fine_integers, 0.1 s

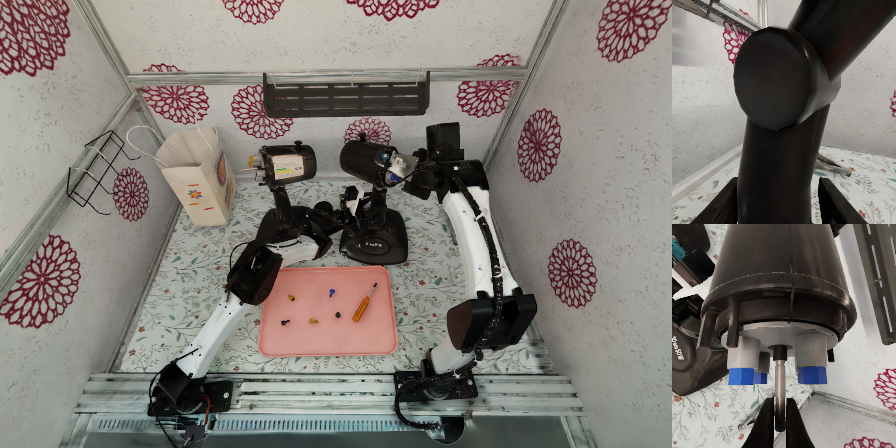R 416 -266 336, 74 17 -66, 65 -42 63, 7. L 490 -214 152, 34 -92 20, -94 -35 -2, 53. Camera -159 -76 894, 61 0 -79, -5 -100 -3
41597,-26571,33635,21523,14765,11057,731,49018,-21408,15229,12805,-9104,15893,5339

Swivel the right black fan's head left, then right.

42382,-27222,33410,18838,16282,11641,0,49018,-21408,15230,12826,-9092,15877,1209
